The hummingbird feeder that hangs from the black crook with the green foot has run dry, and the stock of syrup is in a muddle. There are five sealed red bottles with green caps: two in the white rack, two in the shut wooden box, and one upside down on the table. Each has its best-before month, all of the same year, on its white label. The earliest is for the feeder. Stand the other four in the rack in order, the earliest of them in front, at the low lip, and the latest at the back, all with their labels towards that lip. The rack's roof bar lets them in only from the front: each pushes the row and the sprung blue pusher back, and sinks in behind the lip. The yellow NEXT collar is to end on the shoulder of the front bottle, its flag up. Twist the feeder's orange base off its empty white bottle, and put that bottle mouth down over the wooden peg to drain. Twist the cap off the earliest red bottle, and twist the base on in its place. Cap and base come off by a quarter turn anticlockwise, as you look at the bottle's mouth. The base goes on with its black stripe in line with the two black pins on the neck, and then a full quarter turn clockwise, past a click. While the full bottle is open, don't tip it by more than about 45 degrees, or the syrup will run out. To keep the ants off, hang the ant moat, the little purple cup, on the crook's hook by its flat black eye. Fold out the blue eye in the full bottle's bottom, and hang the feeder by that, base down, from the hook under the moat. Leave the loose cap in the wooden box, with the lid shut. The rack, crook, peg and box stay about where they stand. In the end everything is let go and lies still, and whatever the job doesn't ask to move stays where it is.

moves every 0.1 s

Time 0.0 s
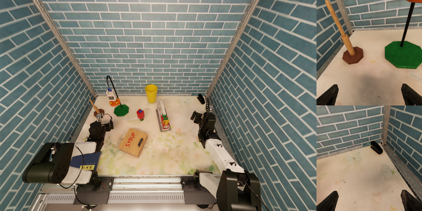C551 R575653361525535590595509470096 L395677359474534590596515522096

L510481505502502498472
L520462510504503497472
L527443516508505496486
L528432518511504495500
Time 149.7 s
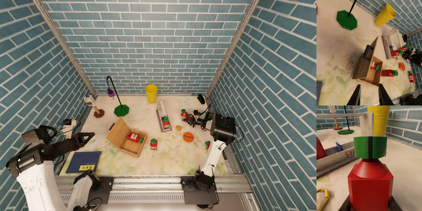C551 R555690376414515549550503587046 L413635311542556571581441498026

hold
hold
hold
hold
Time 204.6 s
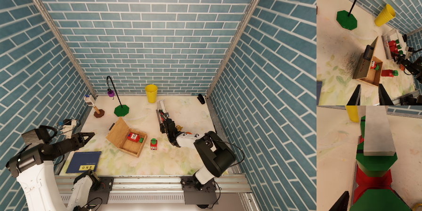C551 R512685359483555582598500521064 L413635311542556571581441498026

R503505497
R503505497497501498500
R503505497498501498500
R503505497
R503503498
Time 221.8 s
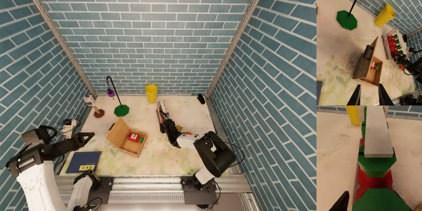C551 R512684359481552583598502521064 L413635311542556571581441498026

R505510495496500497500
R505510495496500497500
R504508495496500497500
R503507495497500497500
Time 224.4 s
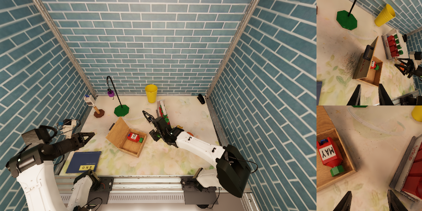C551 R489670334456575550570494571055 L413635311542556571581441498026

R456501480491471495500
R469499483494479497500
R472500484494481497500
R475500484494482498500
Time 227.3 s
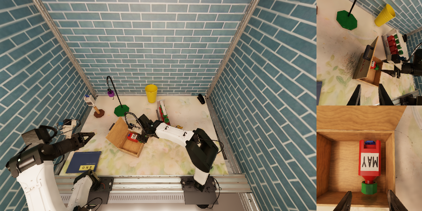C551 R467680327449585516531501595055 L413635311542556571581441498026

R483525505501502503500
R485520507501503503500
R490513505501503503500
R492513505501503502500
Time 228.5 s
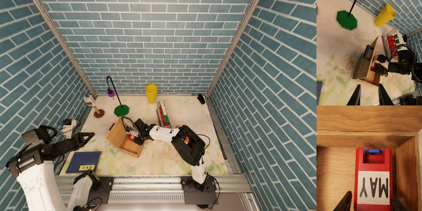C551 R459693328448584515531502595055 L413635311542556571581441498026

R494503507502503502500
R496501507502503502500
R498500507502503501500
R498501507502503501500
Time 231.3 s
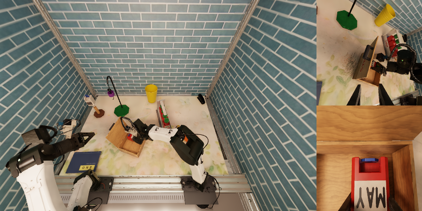C551 R458693330448584517533501594046 L413635311542556571581441498026

R502448497
R502437501
R500426506503501505490
R502419504503500506490
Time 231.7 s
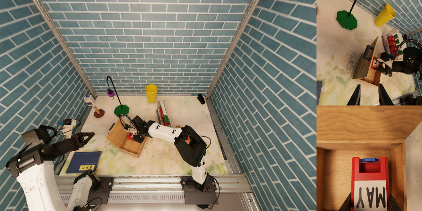C551 R460684328452587515533502594046 L413635311542556571581441498026

R505417503503500506490
R511421496505500501490
R514424489507500496490
R523435487510501489490
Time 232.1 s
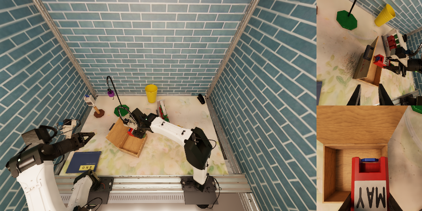C551 R463668329456588517534499594046 L413635311542556571581441498026

R529444487513501485490
R534456487515501482490
R537463490517502481490
R538472491518501481490
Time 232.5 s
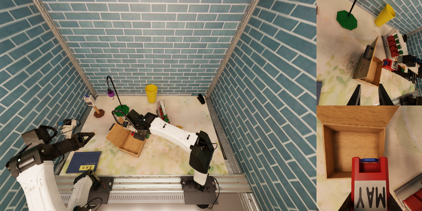C551 R472663323476594524530484594046 L413635311542556571581441498026

R539477492519501481490
R529477497519483481490
R520478501517465480490
R510477505515451480490
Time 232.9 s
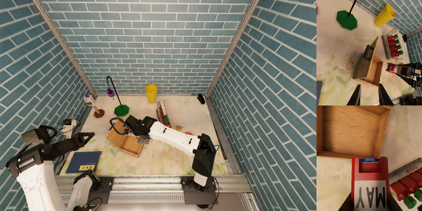C551 R479663321490594533505468595046 L413635311542556571581441498026

R506477504514443479490
R504477503513439478490
R504477502513437478490
R503477502513436477490
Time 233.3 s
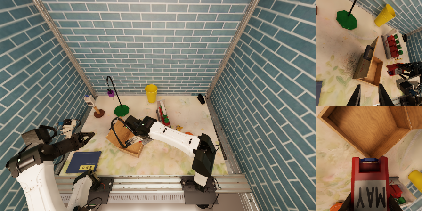C551 R481663322492594533445468577046 L413635311542556571581441498026

R503477502512436477490
R512483498513453478490
R522489494515470478490
R528495492519483480490
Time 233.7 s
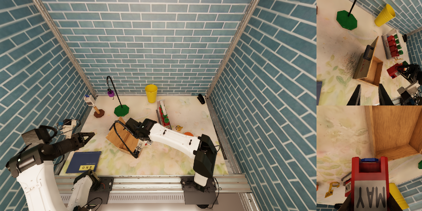C551 R485665321499593537411483542046 L413635311542556571581441498026

R527496494521490483490
R526498498523494486490
R526499501525496488490
R524504501525496489490
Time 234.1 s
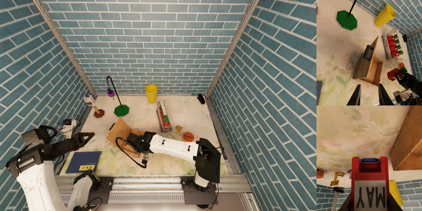C551 R494673316513585550405497531046 L413635311542556571581441498026

R521507502525496491490
R514500505521497495490
R507503507517499498490
R500504508513500501490
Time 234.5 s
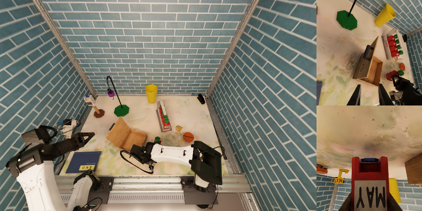C551 R500681315519577561403504526046 L413635311542556571581441498026

R498503507510500502490
R498508505508500501490
R497509505507500501490
R497505505507500501490
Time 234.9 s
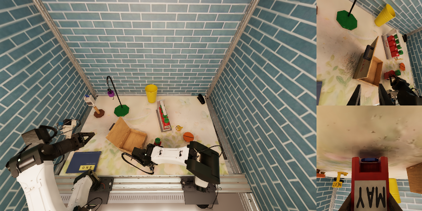C551 R500686315519574565403502525046 L413635311542556571581441498026

R499501503505501500490
R502500501
R502498501500501499490
R501495502499502500490
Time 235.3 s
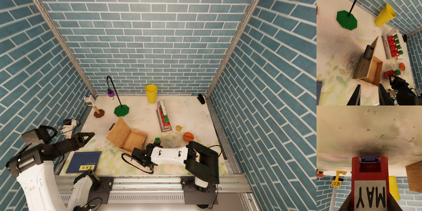C551 R500686316518572567403501525046 L413635311542556571581441498026

R501495502
R500495501
R500495501
R500495501
R500495501499501500509
R500495501
R500495500
R500496500
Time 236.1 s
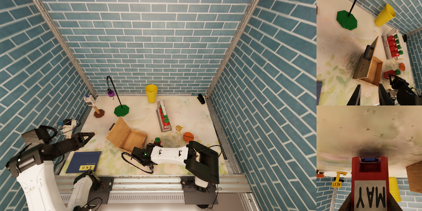C551 R500686316519574565403502526046 L413635311542556571581441498026

R500496500
R498497498
R497499496
R497499497
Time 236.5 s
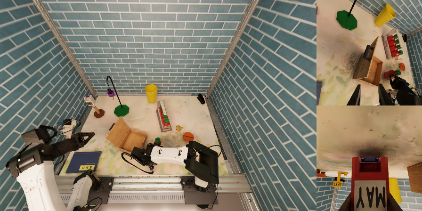C551 R500686316520574564404503527046 L413635311542556571581441498026

R496500495
R496501493
R496502491
R496503491
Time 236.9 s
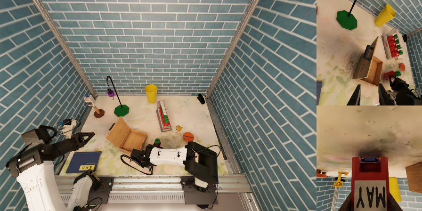C551 R499686314520573565404502527046 L413635311542556571581441498026

R497503493
R498503495
R498503496
R498503497
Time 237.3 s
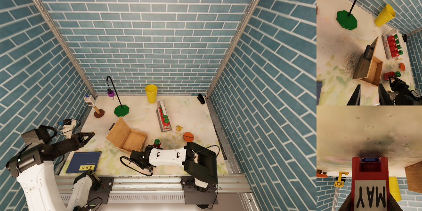C551 R499686313520573565404501528046 L413635311542556571581441498026

R498503497500498500523
R498503497500498500523
R499502497500498500512
R500502499
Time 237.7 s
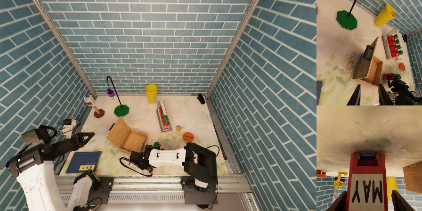C551 R498686313519573566404501526068 L413635311542556571581441498026

R501502499
R502502499
R502502499
hold
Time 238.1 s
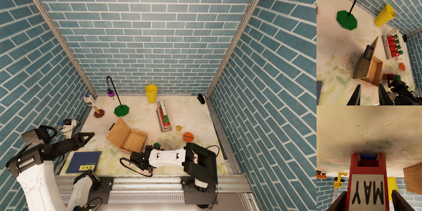C551 R499687312519573566404501526068 L413635311542556571581441498026

hold
hold
R499484489500501500500
R498469477
R496457470
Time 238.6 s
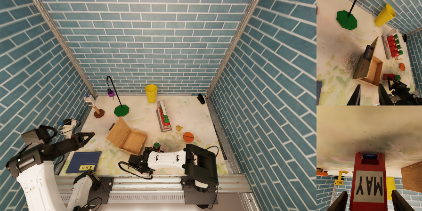C551 R497684308518573566403503524068 L413635311542556571581441498026

R496450469500503502500
R502449479507505499500
R507449487513505495500
R510463496516519508500
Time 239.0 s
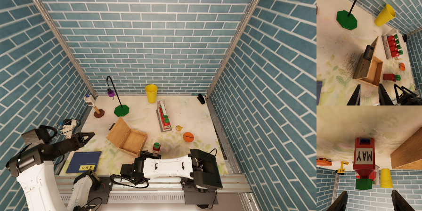C551 R493672300516571569403500523068 L413635311542556571581441498026

R511477502517531523500
R511489506517541536500
R508491505518544545500
R504492505518546549500
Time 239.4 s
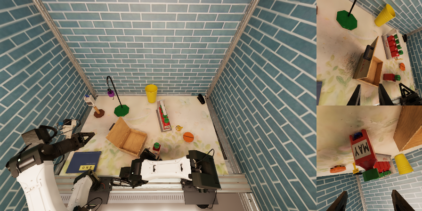C551 R495668299521566572418471550068 L413635311542556571581441498026

R502493504518547552500
R502493504518547553500
R501494504518547554500
R501494504518547554500
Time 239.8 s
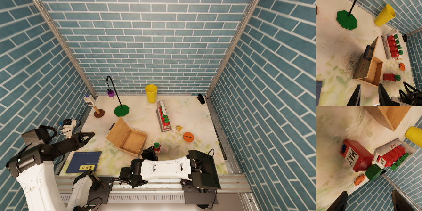C551 R495669299521565573478431568068 L413635311542556571581441498026

R501494504518548554500
R501494504518548555500
R501494504519548555500
R500494504519548555500
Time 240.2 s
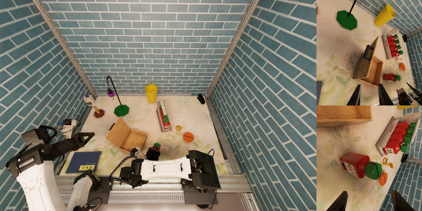C551 R494669299520565574543427552068 L413635311542556571581441498026

R500494504519548555500
R500494504518548555500
R500494504518548555500
R500494504518548555500
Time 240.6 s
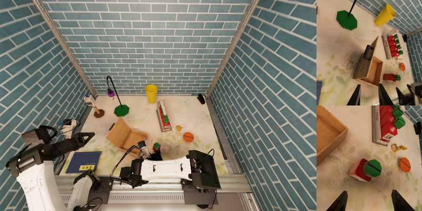C551 R493669300521564574589457512068 L413635311542556571581441498026

R500494504519548555500
R499500502516535541500
R499505501513522526500
R498508501510511513500
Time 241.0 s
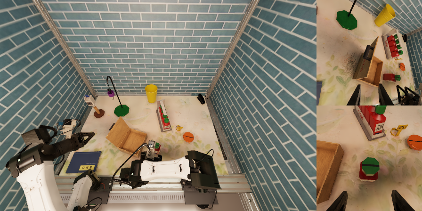C551 R493670299522563575597492478068 L413635311542556571581441498026

R498509501509506507500
R497506503508503505500
R497505503508502504500
R497504503508501503500
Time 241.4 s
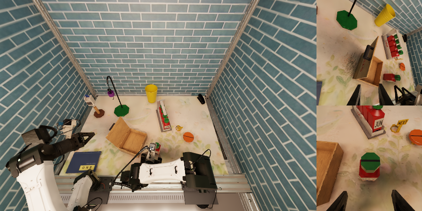C551 R493673299522561576597497475068 L413635311542556571581441498026

R497504503508500502500
R498503503507500501500
R499500504506500501500
R499497504505501501500
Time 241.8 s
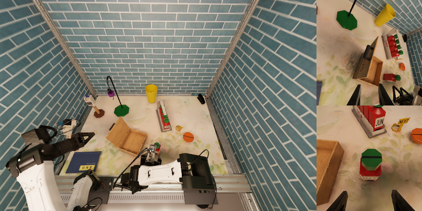C551 R492675298521559578597497475068 L413635311542556571581441498026

R499496505505501501500
R499496504505501501500
R499495504505500501500
R499495504505500501500
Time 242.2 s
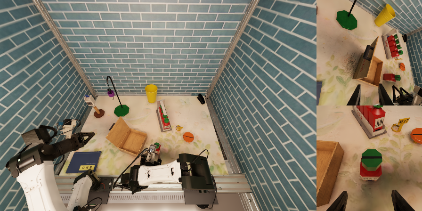C551 R492675299521558579597499475068 L413635311542556571581441498026

R500495504504500500500
R500497503
R501498502
R501498501
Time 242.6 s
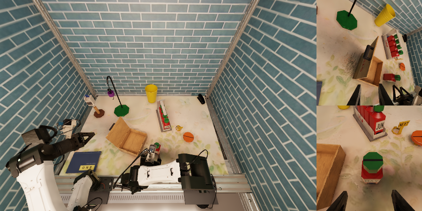C551 R492675299521556580597500475068 L413635311542556571581441498026

hold
hold
hold
hold
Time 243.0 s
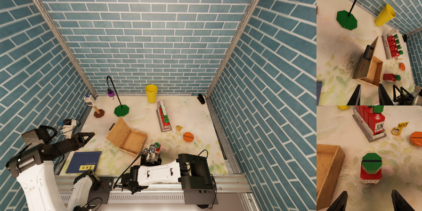C551 R492674299521555580597499475068 L413635311542556571581441498026

hold
hold
R503509510
R506518519499501501500
R506518518
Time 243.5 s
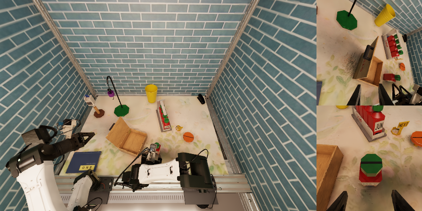C551 R494677302523556580596498473068 L413635311542556571581441498026

R505519519
R501517517500498504500
R501518516501497504500
R499511512501498504500
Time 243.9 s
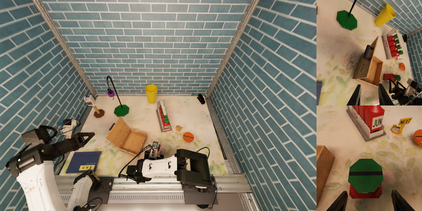C551 R497684307525556579596496473068 L413635311542556571581441498026

R497507511501498505500
R496505511501498505500
R500506511501498504500
R500505510501499504500
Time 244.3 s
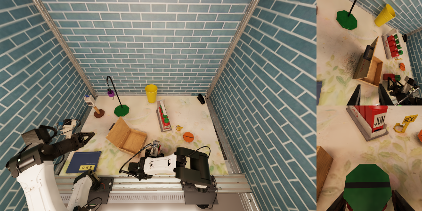C551 R497686309523556579596497473068 L413635311542556571581441498026

R499504509501499504500
R498503508501499504500
R500504508501499504500
R501503507501499503500
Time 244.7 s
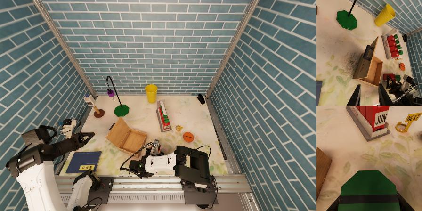C551 R497688312523557579596498474068 L413635311542556571581441498026

R500501506501499503500
R498499504501499503500
R498498503501499503500
R499498502501499503500
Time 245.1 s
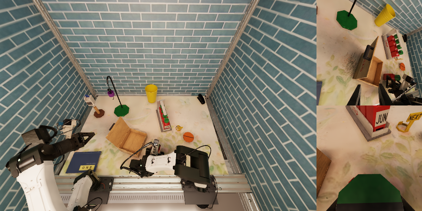C551 R497689312522557579597498474068 L413635311542556571581441498026

R500498502501499503500
R500498502501499503500
R500497502
R498496502
